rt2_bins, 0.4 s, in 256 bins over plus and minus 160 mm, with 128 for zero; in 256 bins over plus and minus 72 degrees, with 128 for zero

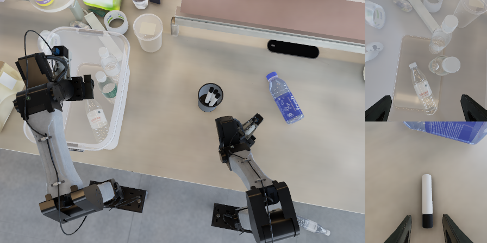R 317 -197 34, 56 -40 -72, -58 -82 0, 42. L 313 363 265, 51 4 -86, 19 -98 6, 92. Camera 60 -4 1064, 24 4 -97, 17 -98 0

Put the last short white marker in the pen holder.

0 129 127 118 128 128 128 137 128 128 128 128 128 128 0
